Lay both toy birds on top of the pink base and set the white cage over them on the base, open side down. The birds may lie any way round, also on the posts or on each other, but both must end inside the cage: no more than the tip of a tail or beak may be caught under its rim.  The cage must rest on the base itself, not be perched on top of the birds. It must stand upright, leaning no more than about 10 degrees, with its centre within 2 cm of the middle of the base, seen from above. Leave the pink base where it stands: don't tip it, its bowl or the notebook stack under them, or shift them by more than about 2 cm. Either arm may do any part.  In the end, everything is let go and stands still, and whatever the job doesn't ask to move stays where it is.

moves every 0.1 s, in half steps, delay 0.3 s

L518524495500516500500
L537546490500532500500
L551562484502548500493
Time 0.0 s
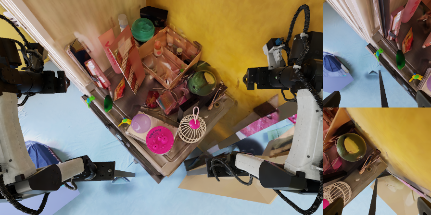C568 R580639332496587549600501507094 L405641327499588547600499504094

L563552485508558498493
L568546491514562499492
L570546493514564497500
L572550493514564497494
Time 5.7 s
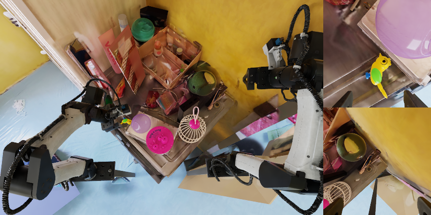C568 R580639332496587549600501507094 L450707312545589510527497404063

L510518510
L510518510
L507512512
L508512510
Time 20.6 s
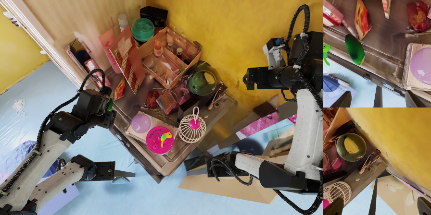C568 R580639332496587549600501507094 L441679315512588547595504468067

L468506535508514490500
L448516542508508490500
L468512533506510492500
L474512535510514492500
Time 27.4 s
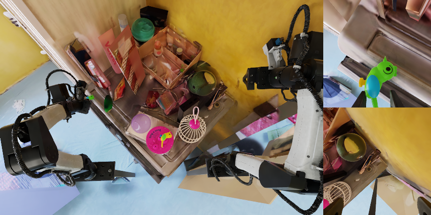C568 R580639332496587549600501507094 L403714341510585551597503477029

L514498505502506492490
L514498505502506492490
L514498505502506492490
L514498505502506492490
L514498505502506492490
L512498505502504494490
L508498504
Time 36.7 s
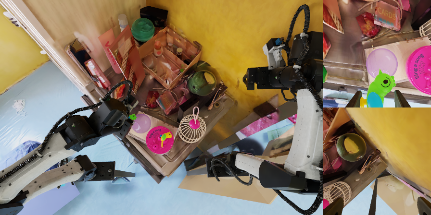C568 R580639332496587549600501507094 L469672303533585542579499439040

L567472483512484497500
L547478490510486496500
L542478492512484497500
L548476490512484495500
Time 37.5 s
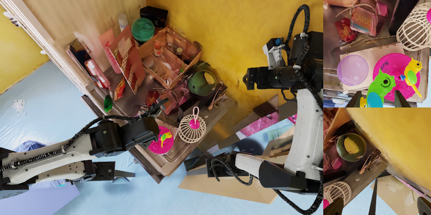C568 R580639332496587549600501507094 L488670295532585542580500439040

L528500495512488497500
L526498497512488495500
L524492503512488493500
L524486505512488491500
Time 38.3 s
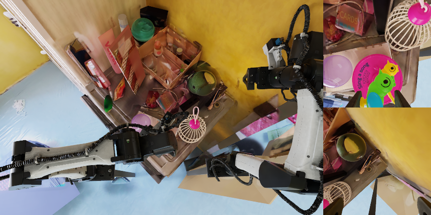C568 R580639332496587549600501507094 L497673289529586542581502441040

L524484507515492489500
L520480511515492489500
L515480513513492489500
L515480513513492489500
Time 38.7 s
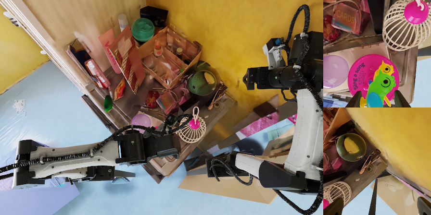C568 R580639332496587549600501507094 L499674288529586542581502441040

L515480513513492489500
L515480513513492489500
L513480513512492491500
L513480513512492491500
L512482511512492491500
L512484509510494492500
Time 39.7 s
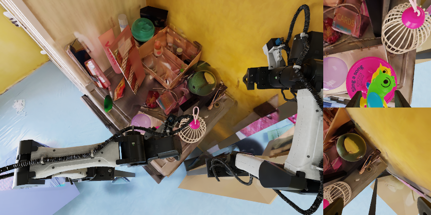C568 R580639332496587549600501507094 L500674288530585544581501442040

L506488508508496494500
L506488508510496494500
L506488508510496494500
L506488508508496494500
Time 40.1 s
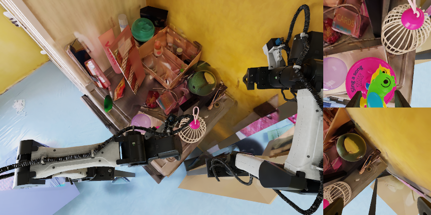C568 R580639332496587549600501507094 L500673288530585544582501442040

L506488508508496494500
L506488508508496494500
L506488508508496494500
L506488508508496494500
L504490506508496496500
L504492504506496496500
L502494502
L500496502
hold
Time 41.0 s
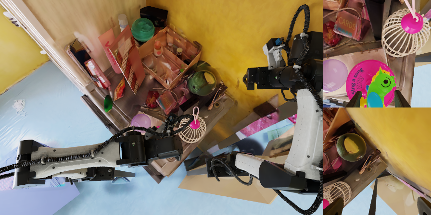C568 R580639332496587549600501507094 L501672289531583547582502443040

hold
hold
L500506500
L500514500
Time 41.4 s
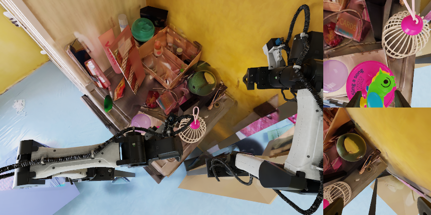C568 R580639332496587549600501507094 L501672289531582548583501444040

L498522500
L494530498
L490530498
L492528498
L492526500
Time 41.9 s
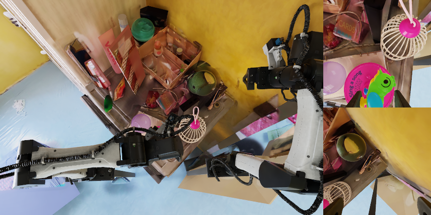C568 R580639332496587549600501507094 L502673290532582548583500444040

L492524500
L492526498
L492526500
L490526500
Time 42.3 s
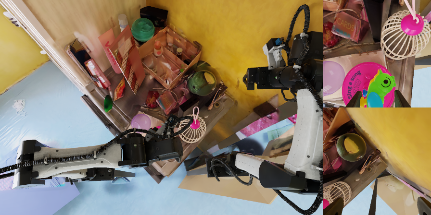C568 R580639332496587549600501507094 L502675289532582548583500444040

L490520500
L490516498
L490516500
L490516498
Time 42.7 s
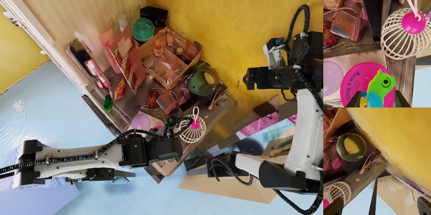C568 R580639332496587549600501507094 L502677289532581548583500444040

L490516500
L488516497
L488516497
L488516499
L488516499
L488516499
L488516499
L488516499
L490514500
L494506500
hold
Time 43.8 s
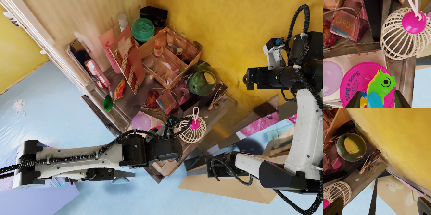C568 R580639332496587549600501507094 L502677289532582548583500444040

hold
L498500500500500500528
L498500500500500500528
L498500500500500500516
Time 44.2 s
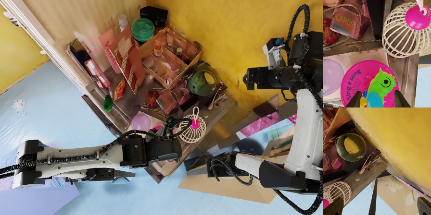C568 R580639332496587549600501507094 L501679289531582548583501444040

hold
hold
hold
R477514485498490500500 L490474502
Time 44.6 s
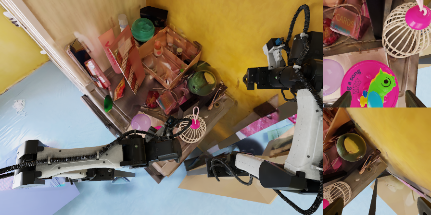C568 R580639332496587549600501507094 L501679289531582548583501444067

R453528472498480498500 L482448505500498500500
R436538459496472498500 L474426507
R450522466502478498500 L478426507
R453518470504478496500 L451446514498494502500
R449526470502476496500 L423472520496490506500
R438536463500472496500 L403484528496486508500
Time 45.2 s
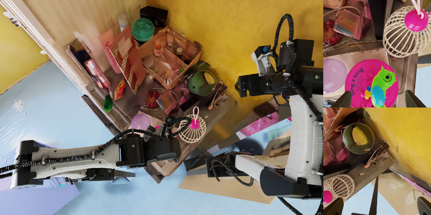C568 R573645328491589545599502516094 L500674289532582548583500444067

R455526474502480496500 L417494518494490510500
R457524474504482496500 L417502514493492512500
R453526474504482496500 L415508516491494512500
R442534463500476496500 L401508517489492512500
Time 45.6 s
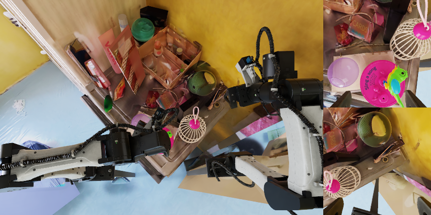C568 R562650321484590541594502533094 L490666293531580551587498450067

R459524474502484498500 L419504510490496510500
R459524476502486498500 L424502505490498510500
R455530474502484498500 L422508506487500511500
R440536463502476498500 L407510510487496513500
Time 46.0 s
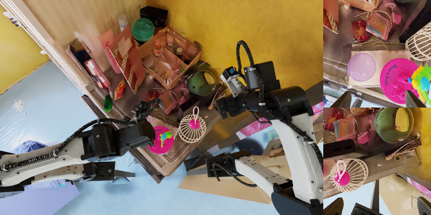C568 R553655315479591536588501547094 L478665298526581553591498458067

R457526474502486498500 L426508503489500512500
R461528480504486498500 L428508499488502509500
R459534482504484498500 L424510501488502509500
R449546474502478498500 L412508506486498509500
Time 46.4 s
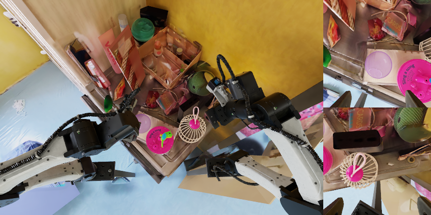C568 R544661309475592531581502559094 L466664302522582554594499465067

R463534484502484500500 L434508497488504507500
R472542497500494498500 L438508497486506507500
R476556503498500496500 L434510497486506507500
R474572501494500492500 L424508503486504507500
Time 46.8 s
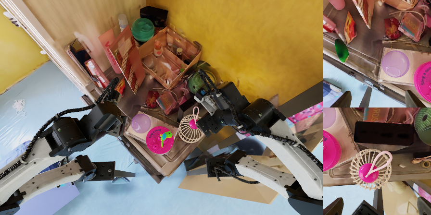C568 R538667304474593527574501568094 L454663305517582554596499471067

R478562503496500492500 L444506495488508503500
R486534509 L460506490486512501500
R492512510 L470506491488514501500
R498504508 L470504493488512499500
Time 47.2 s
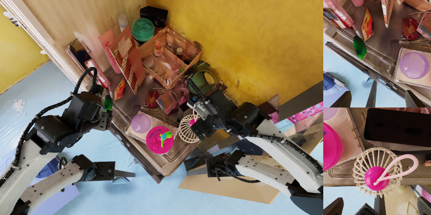C568 R534675303475594522571502570094 L441663309510584553598502479067

R500506504 L478500493490512498500
R502508504 L486498491492512498500
R502508502 L494496492494514496500
R502508502 L496494494494512496500
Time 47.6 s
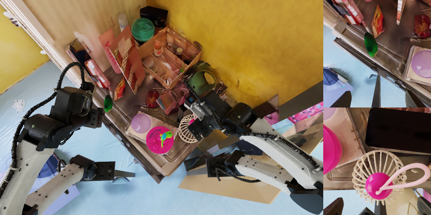C568 R533677303475594523572502570094 L433664310507586551598503481067

R502508502 L494492494494510494500
R504508502 L496492494494510494500
R504508502 L496490496494508494500
R504508502 L502490496496510494500
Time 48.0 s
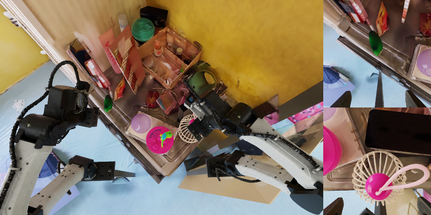C568 R532677304475594523572502570094 L429664310507587549598503481067

R502508502 L508488496496510494500
R504508502 L512488497498510494500
R502508500 L512488497498510494500
R502508500 L512488497498508494500
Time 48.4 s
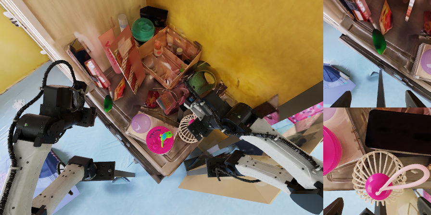C568 R532677304475594523572501570094 L427664311506587548598503481067

R502508500 L512488497498508494500
R502506500 L512488497498508494500
R502506500 L512486497498508494500
R502506500 L512488497498508494500
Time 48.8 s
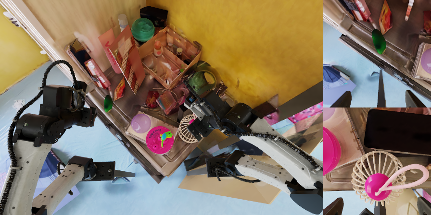C568 R533677304476594524572501570094 L427664311506587548598504480067

R502506500 L512488497498508494500
R502506500 L512488497498508494500
R502506500 L512488497498508494500
R502506500 L512488497498508494500
L510488496498506494500
L506492496498504496500
L504498496
hold
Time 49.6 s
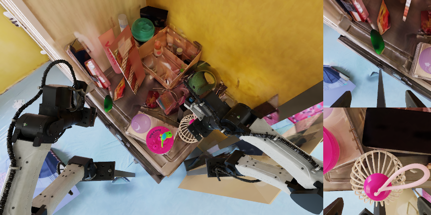C568 R533678304477594524572500569094 L428663310509587548598502478067

hold
hold
R498506502
R494510502
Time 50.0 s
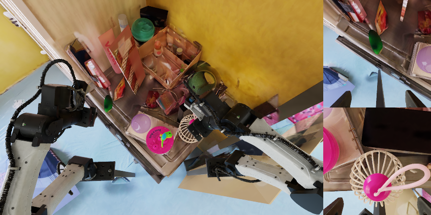C568 R533678304477594524572500569094 L429663310510587548597501477067

R494512504
R492512504
R494512506
R494510506
R494512506
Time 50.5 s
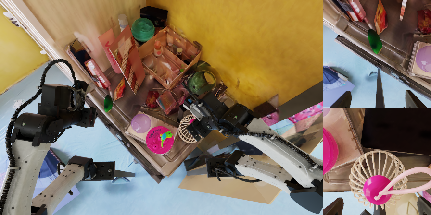C568 R532680304477595523572500569094 L429663310510588547597501477067

R492512508
R492512506
R492512506
R494514506
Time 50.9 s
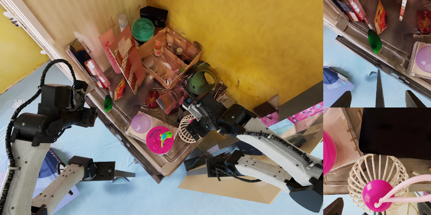C568 R532682304477595523572500569094 L429663310510588547597501477067

R496510504
R496510504
R496510504
R496514502
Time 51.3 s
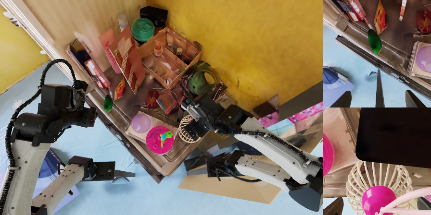C568 R531685305477595523572500569094 L429663310510588547597501477067

R498516502
R498516502
R498516504
R498514504
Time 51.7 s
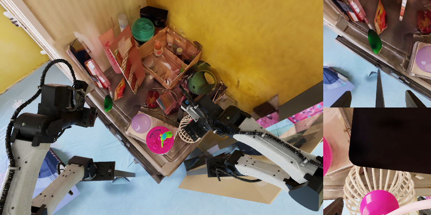C568 R531687305477595523572500569094 L429663310510588547597501477067

R496514504
R498510504
R498508502
R500500500
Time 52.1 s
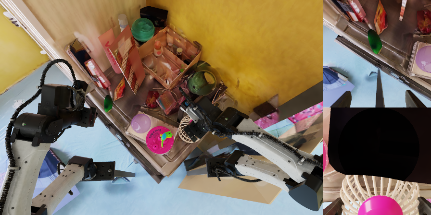C568 R531690305477594524572500569094 L429663310510588547597501477067

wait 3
R500500500500500500495
R500500500500500500495
R500500500500500500495
R500500500500500500507
